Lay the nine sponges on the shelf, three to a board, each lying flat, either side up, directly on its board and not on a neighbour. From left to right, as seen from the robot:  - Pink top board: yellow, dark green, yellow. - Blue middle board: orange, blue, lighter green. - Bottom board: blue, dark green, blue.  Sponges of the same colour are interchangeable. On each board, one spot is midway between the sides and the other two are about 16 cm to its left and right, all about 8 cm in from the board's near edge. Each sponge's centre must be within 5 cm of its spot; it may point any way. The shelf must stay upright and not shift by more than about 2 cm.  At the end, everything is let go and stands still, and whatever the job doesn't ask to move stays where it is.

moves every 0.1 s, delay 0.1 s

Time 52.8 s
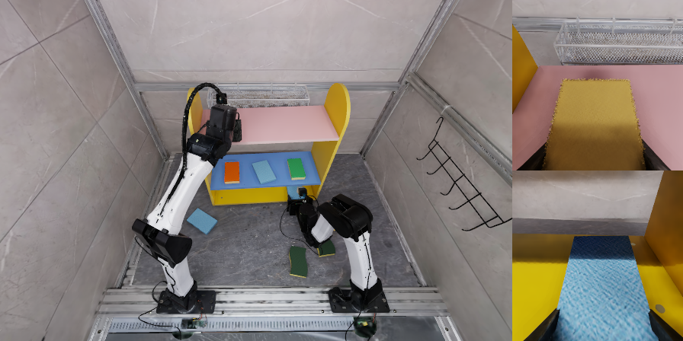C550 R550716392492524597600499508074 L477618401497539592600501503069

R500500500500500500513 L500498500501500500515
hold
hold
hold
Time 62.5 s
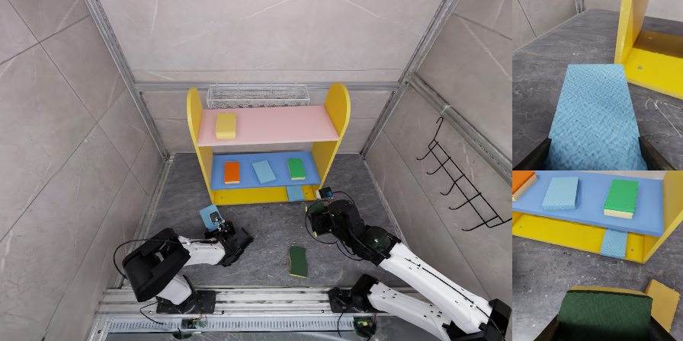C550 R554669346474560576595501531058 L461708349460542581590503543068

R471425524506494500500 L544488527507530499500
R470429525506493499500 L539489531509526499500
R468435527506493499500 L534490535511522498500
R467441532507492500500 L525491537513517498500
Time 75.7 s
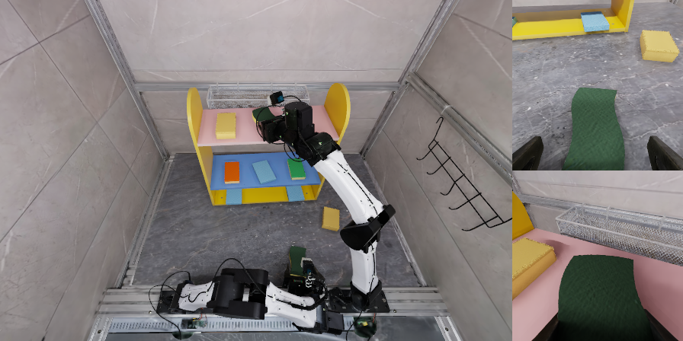C550 R511617404456530585589499546060 L545709306511541590599500487090

hold
R501496499
R501496499
R501496499
R501497498
R501497498
R501497499
R501497499
R501497499
R501497499
R501497499500500500533
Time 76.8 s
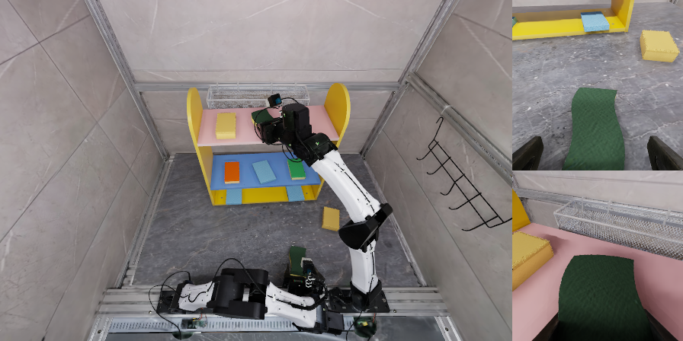C550 R510619405457532584589499546060 L545709306511541590599500487090

R501497499500500500533
R501497499500500500518
hold
R501502499
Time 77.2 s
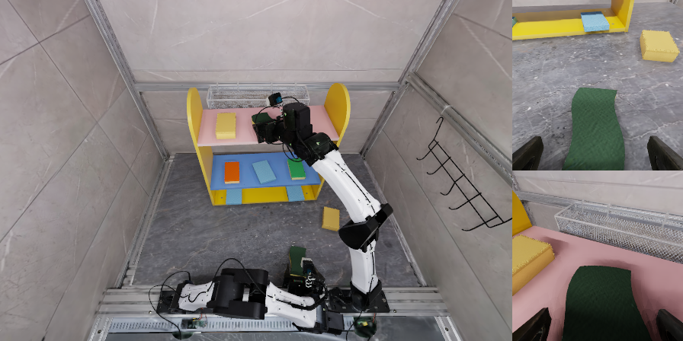C550 R510617404456530585589499546091 L545709306511541590599500487090

R500504500
R502501496
R504496492
R510487481
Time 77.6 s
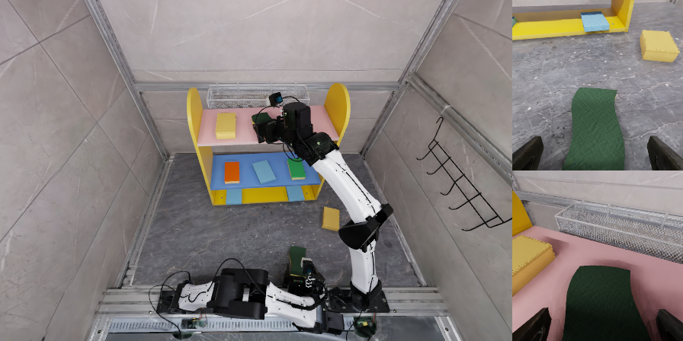C550 R511617404456531584589499546091 L545709306511541590599500487090

R516476470
R521472463
R525471460501502501500
R530489455499506500500
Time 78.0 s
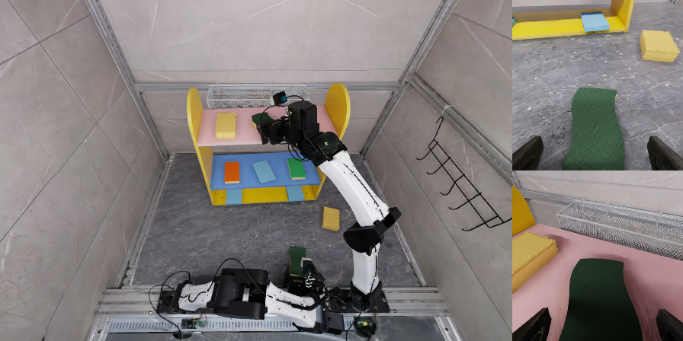C550 R515613398457532584589499546091 L545709306511541590599500487090

R532507454496510498500
R540529451492517497500
R547533452492522498500
R553543458492524499500
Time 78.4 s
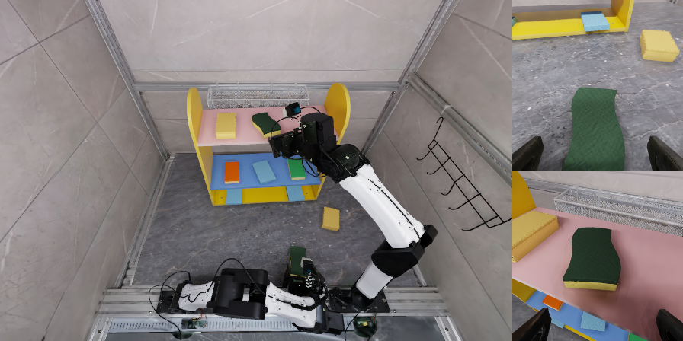C550 R525617382464539585592497540091 L545709306511541590599500487090

R556550465492525500500
R554561478492522500500
R549567487493519501500
R544570495495516502500
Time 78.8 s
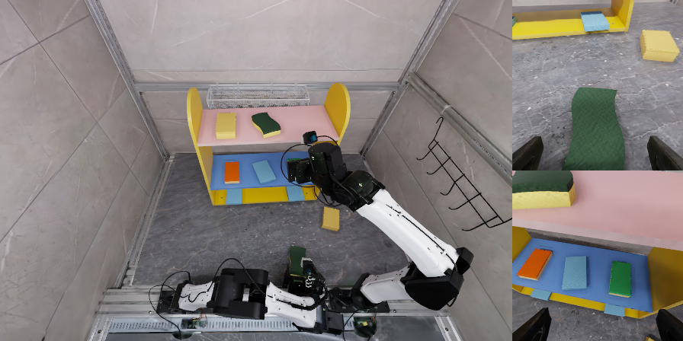C550 R541635369483550585597496522091 L545709306511542590599500487090

R543568500497515502500
R542563500500514504500
R541560499502514504500
R541559497503514505500
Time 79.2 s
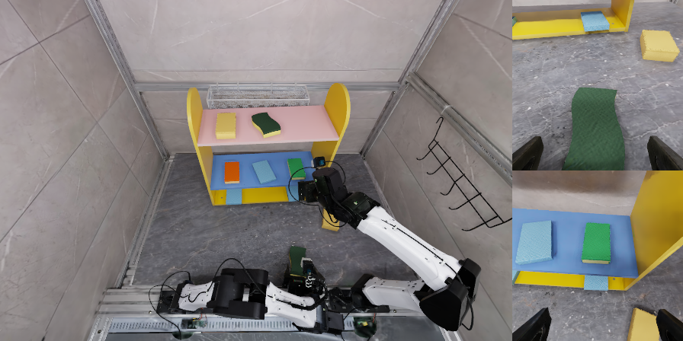C550 R556661366496559581599495509091 L545709306511542590599500487090

R540559496504515505500
R540559496505515505500
R541559496505515504500
R541555496506516504500
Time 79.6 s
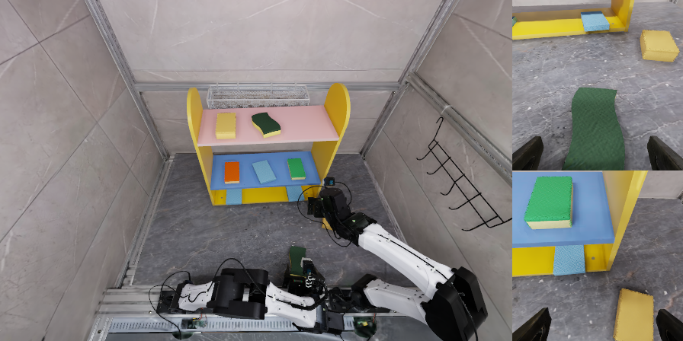C550 R570685363507561579600495495091 L545709306511542590599500487090

R539552496506516503500
R533541498507514503500
R528535500506512503500
R521522501506509502500
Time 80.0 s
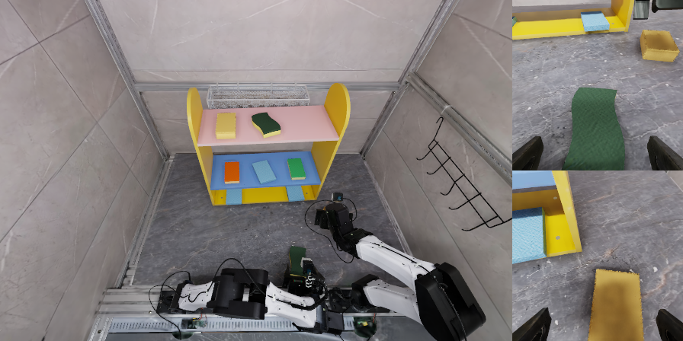C550 R583705360518562576598496481091 L545709306511542590599500487090

R515514501506507502500
R508506501506505502500
R505504500504504501500
R504504498502503500500
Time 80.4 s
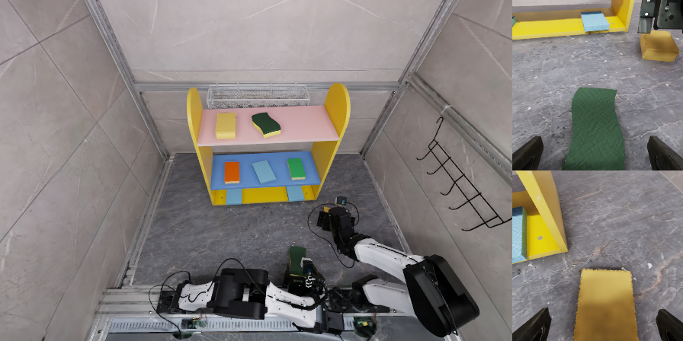C550 R586708361519559578597499477091 L545709306511542590599500487090

R505505497501503500500
R506506496500503499500
R505507495
R505507495
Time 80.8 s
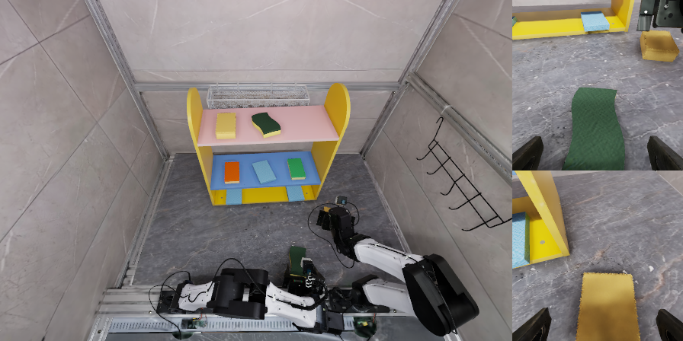C550 R586708361520558579597499476091 L545709306511542590599500487090

R504504497
R503501499
hold
hold
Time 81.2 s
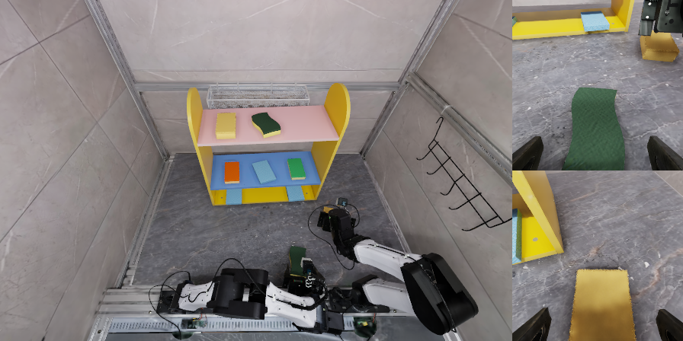C550 R587709360522558578597498474091 L545709306511542590599500487090

hold
hold
R501504502 L499505499
R501507505 L499510498
R501516509 L499521498
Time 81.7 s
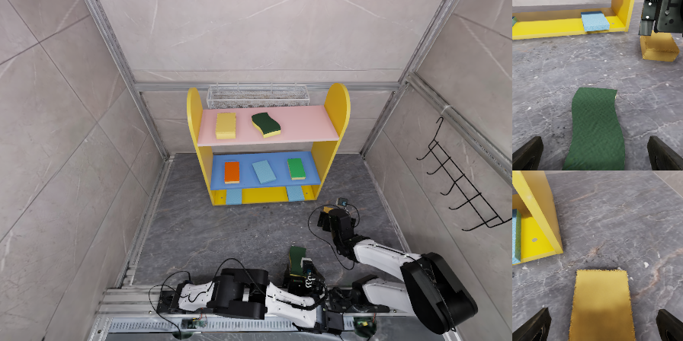C550 R587709360522558578596498474091 L544709306511542590599501487090

R501522512500500501500 L499530499
R499524511 L500535501
R497520510503498502500 L500534501
R494512509505497502500 L502525501
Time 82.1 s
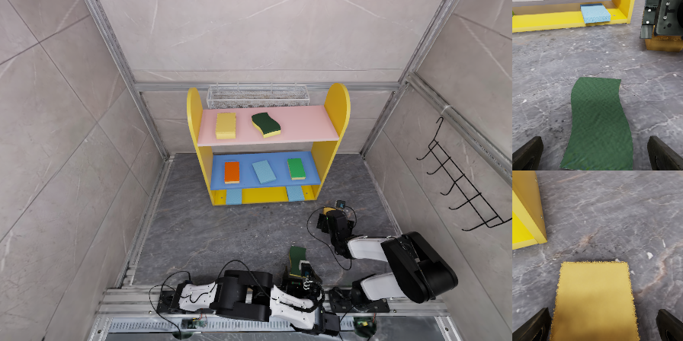C550 R589719361525562575596495471091 L544715306511542590599502487091

R494507510506497502500 L502518501
R494502509505497502500 L501513501
R495502507503497502500 L500512501
R496502503501497501500 L499511502
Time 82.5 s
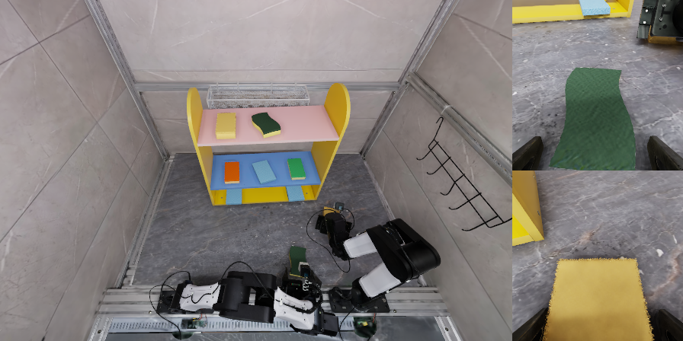C550 R589722363525559577596498471091 L544719306512542590599500487091

R496503502501497501500 L499511502
R496503501 L498510502
R496503501 L498510502
R496503501499497500500 L498509502500500502464
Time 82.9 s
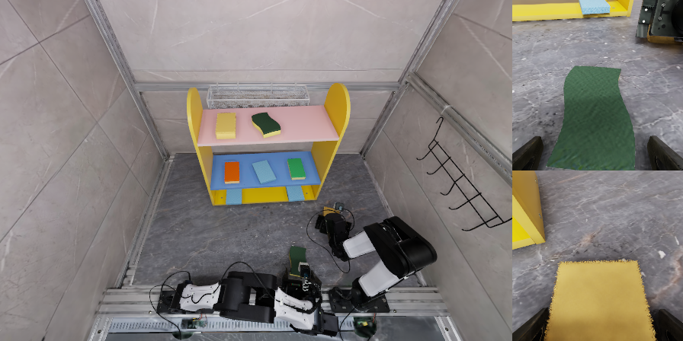C550 R589723364524557578596499471091 L544720306512542590599499487091

R496503500498497500500 L498508502500500502464
R497503500498497500468 L498506502500500502481
R496502500498497500468 L499504501
R497502500498497500483 L499503500
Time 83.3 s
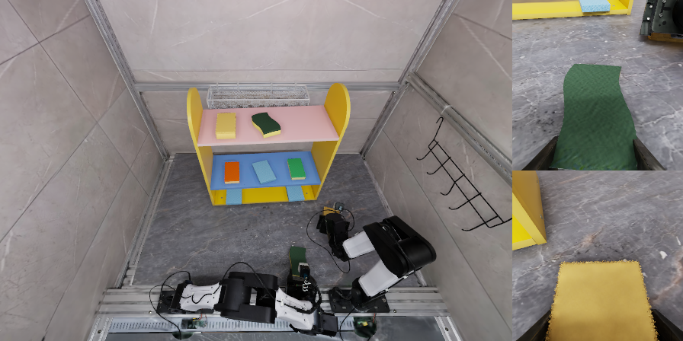C550 R588723364523557579596500472069 L544721306512542590599499487057

R498501499 L499502500
R498501499 L499496500
R499501499 L499490500
R499498499 L499476499
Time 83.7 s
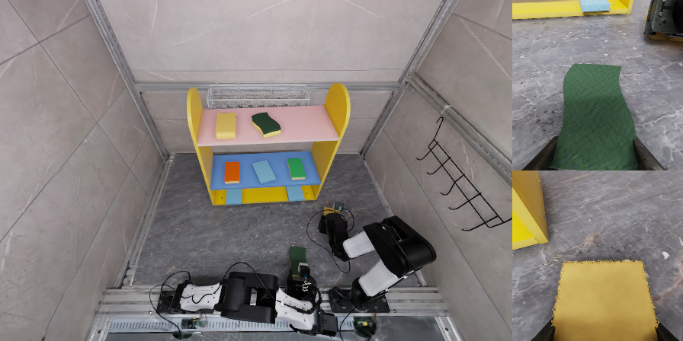C550 R588723364523557579596500472061 L544721306512542590599500487057

R499495499 L499463498
R499485498 L501459497
R499476498 L503456496499500497500
R498469499 L505463496499500495500
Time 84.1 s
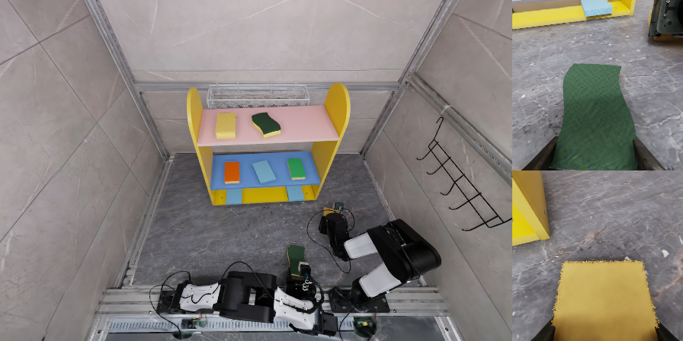C550 R588721363521559578597499474061 L543717306510542590599505487057

R498469498 L505471497499500495500
R500479496 L505478497499500495500
R500487494497501498500 L505479497499500494500
R500494496497501498500 L506479497500500493500
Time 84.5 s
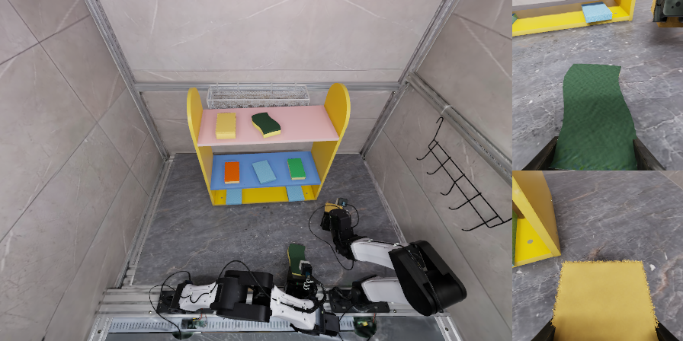C550 R588712362521558579597500474061 L542714306509542590599506487057

R500495499 L506479497500500493500
R500493502 L506481498500500494500
R499490504503502500500 L505486499500500496500
R499489506504502500500 L502493500
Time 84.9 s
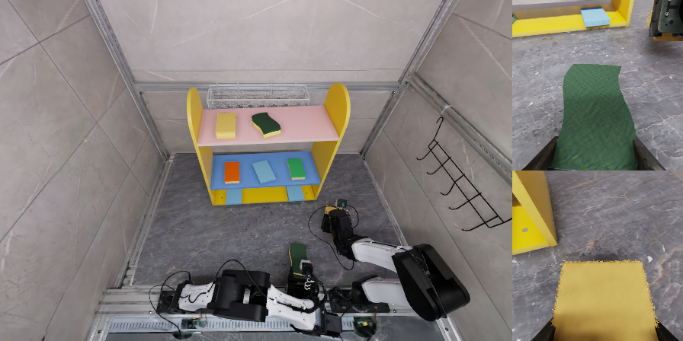C550 R588714360521561576597497475061 L544710305511542590599502487057

R499489505504502501500
R501493504503502501500
R501496501
hold
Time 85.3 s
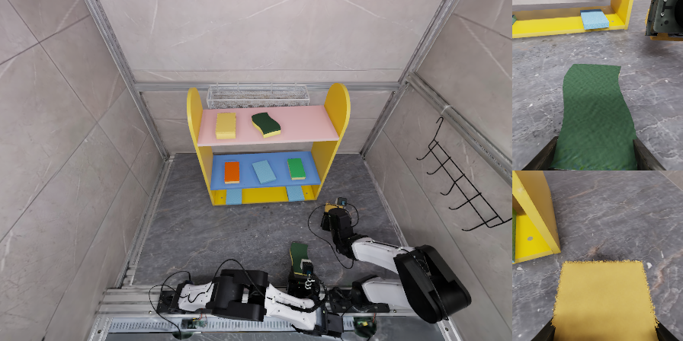C550 R587711362522559578597498474061 L544709305512542590599501487057

hold
hold
hold
hold
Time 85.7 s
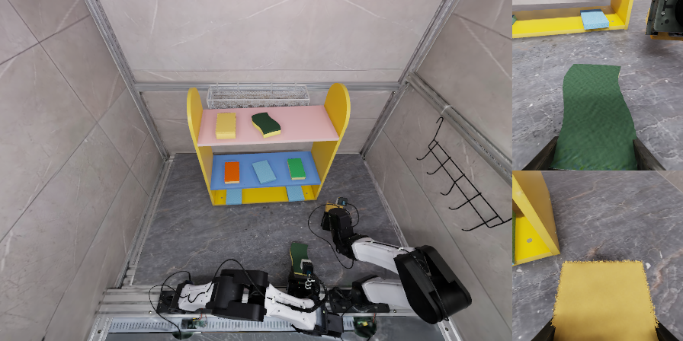C550 R588711362522559578596499473061 L544709305512542590599501487057

R498494501501500500500 L497501506
R496487501502500499500 L493500513500499500500
R491468503504499499500 L484498530
R488452504505498498500 L477494546501498499500
R485438503505497498500 L473489562501497498500
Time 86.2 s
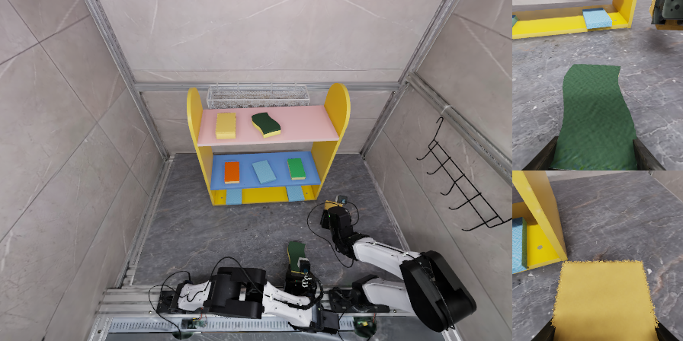C550 R585704363521555581597500475061 L540710309511543590599503487057

R485434500503497496500 L475486568502498497500
R485436496500496495500 L479484569503500497500
R485440493498495494500 L481483569504501497500
R485442492497493493500 L487486565505502496500
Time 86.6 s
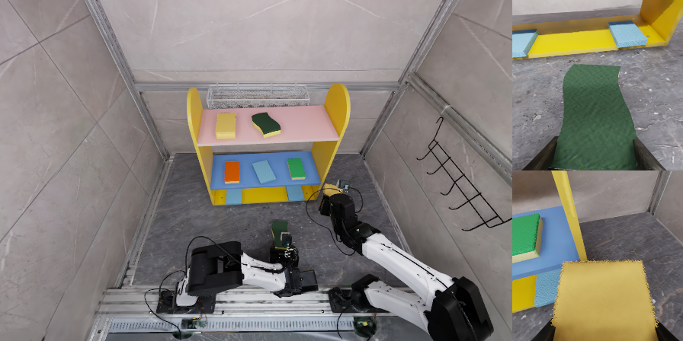C550 R578677366516545588598505479061 L527706331504542591600504494057

R485441491497492493500 L491489561507503496500
R484440492497491493500 L496494555509504496500
R482439492497491493500 L499495552510504495500
R480440497497491493500 L500496550512504495500
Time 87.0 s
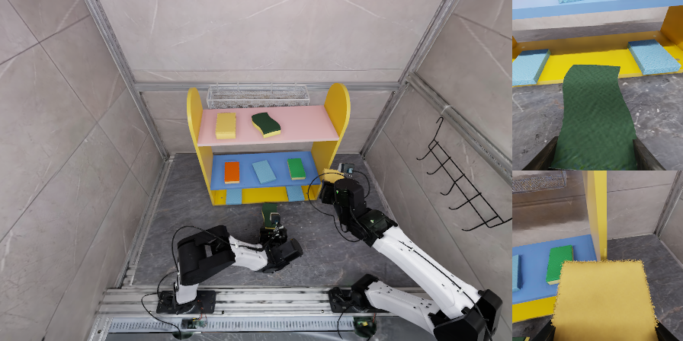C550 R571652365509540591599506488061 L518705350501536593600505497057

R478444503496490492500 L499501550513504495500
R476450514496491492500 L497505550513504496500
R474451521497490492500 L497503551514504496500
R470460534497490493500 L500499552514505495500
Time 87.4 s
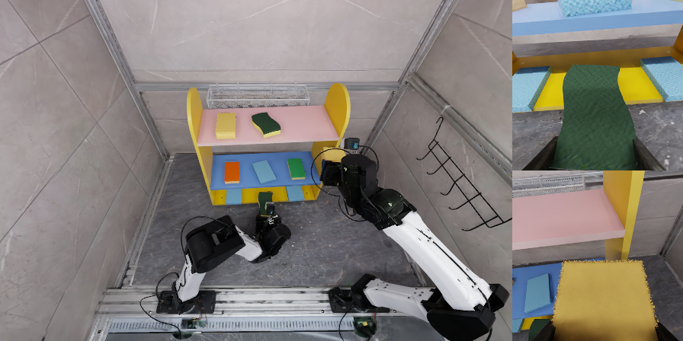C550 R564626368503536593600505495061 L514708365499527596600507499057

R469468543498490493500 L501496552514505494500
R470479554499492494500 L507492549512505493500
R472486561499493495500 L511489545511506492500
R477493561499494495500 L513495537508506493500
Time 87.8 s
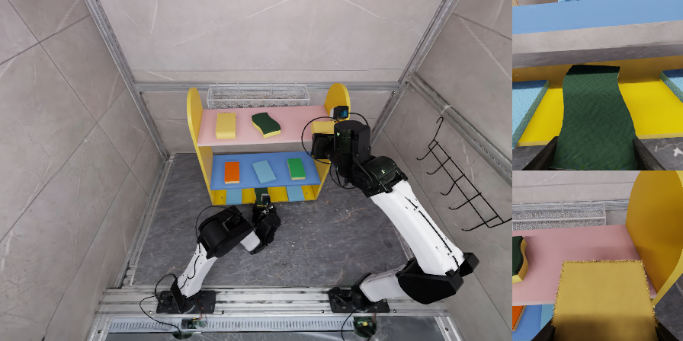C550 R555611382498534594600503501061 L511711380498520598600507501057

R480496558500494496500 L511505531506506494500
R486506548499495496500 L509510521505506496500
R490512542498495497500 L507510513504505496500
R493521532498496497500 L507502508504505496500
